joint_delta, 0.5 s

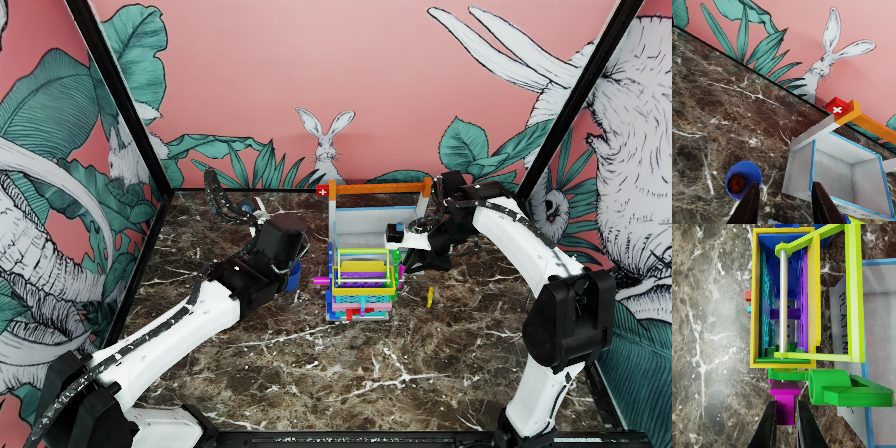R joints 16 106 97 -74 -29 -73, 331 -124 189, -3 50 -87, 100 1 -4, 13. L joints -36 75 61 -19 -34 -49, 361 152 266, 88 3 -47, 26 -86 43, 35. Camera -136 48 887, 64 -1 -76, 0 -100 1

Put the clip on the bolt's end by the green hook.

R502499496498507502487 L500500500500500500501
